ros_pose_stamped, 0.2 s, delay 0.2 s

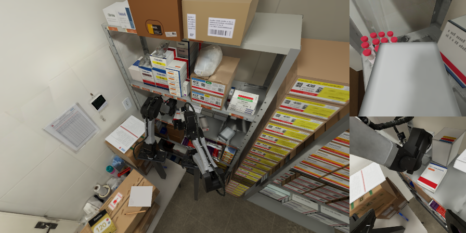R 198 -18 242, 64 59 -49, 54 -80 -27, 93. L 434 206 67, 54 67 -51, 77 -63 -1, 63. Camera -394 -204 1078, 58 21 -78, 21 -97 -11
right_pose: {position: {x: 0.1979, y: -0.0181, z: 0.2424}, orientation: {x: -0.843, y: -0.188, z: -0.434, w: 0.255}}
right_gripper: {position: 0.0932}
left_pose: {position: {x: 0.4340, y: 0.2056, z: 0.0674}, orientation: {x: -0.787, y: -0.370, z: -0.446, w: 0.215}}
left_gripper: {position: 0.0630}

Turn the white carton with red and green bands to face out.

right_pose: {position: {x: 0.2047, y: -0.0085, z: 0.2224}, orientation: {x: -0.834, y: -0.226, z: -0.423, w: 0.273}}
left_pose: {position: {x: 0.4096, y: 0.1998, z: 0.1026}, orientation: {x: -0.807, y: -0.362, z: -0.440, w: 0.159}}
left_gripper: {position: 0.0588}
